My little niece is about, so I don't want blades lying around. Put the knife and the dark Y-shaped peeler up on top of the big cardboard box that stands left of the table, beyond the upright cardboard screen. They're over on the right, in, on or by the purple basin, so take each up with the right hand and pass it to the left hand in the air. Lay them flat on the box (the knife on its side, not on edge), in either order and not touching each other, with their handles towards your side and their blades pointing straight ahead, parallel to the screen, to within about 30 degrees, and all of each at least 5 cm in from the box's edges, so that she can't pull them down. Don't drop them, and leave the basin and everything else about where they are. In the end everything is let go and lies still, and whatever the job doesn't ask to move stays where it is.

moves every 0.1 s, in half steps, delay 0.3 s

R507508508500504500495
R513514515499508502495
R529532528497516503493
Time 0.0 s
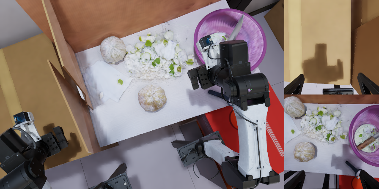C579 R553676306481587546592500539095 L424679250482590540592500540095

R541544540495524502495
R548554550494530504493
R548556554496532505495
R552554556498532505494
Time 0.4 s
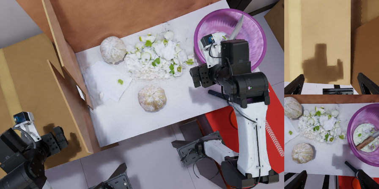C579 R556678308483587546594500535088 L424679250482590540592500540095

R552552554499532506500
R554552555499532506493
R555554553499532506495
R555554553500532504493
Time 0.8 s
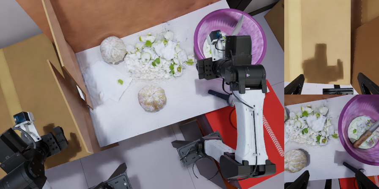C579 R563688315488589545598503520080 L424679250482590540592500540095

R556556551500532504495
R557556550502532505493
R558558548502534505495
R558558546502534505493
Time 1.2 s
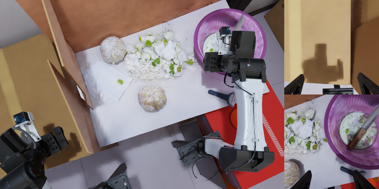C579 R572697323493589544600505505072 L424679250482590540592500540095

R558558548500532504500
R558558546500532504494
R557558543500532504500
R552554534502528505500
